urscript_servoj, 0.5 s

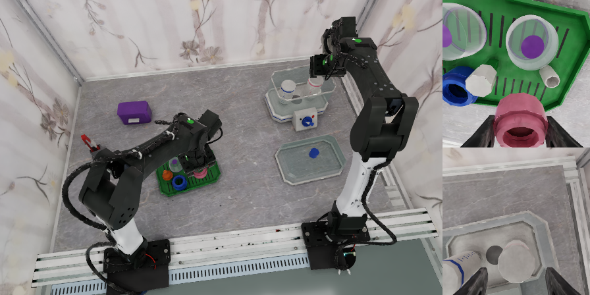R joints -4 117 108 -49 -1 0, 516 -361 176, 52 -5 -85, -10 -99 0, 62. L joints -43 103 73 -61 1 -62, 240 95 72, -1 0 -100, 36 -93 -1, 49. Camera -108 42 872, 46 -3 -89, -11 -99 -2
servoj([-0.0771, 2.0479, 1.8825, -0.8585, -0.0140, -0.0055]) # right
rq_move(92) # right
servoj([-0.7467, 1.8019, 1.2777, -1.0603, 0.0197, -1.0766]) # left
rq_move(126) # left

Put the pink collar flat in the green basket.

rq_move(91) # right
servoj([-0.7500, 1.7829, 1.2553, -1.0414, 0.0163, -1.0882]) # left
rq_move(154) # left
